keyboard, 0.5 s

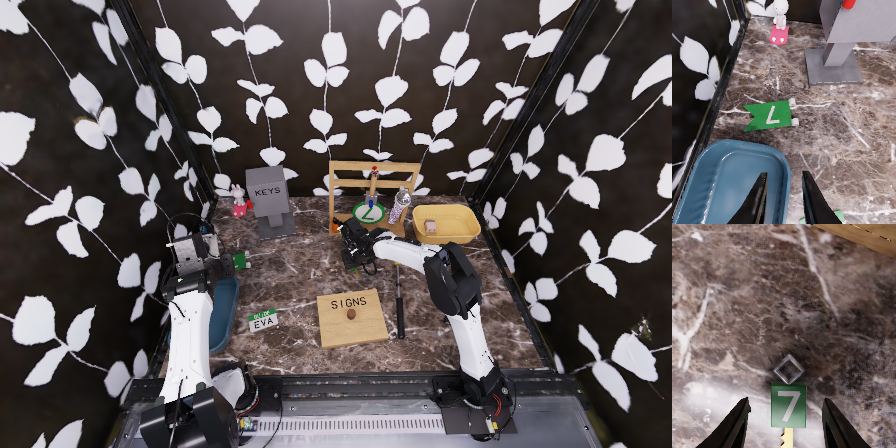R 73 842 536, -14 93 35, 94 1 33, 52. L -315 672 423, -12 71 70, 98 -1 18, 27. Camera 873, 1 77 64, 100 -1 0

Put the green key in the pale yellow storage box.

R> d1 f1 s1
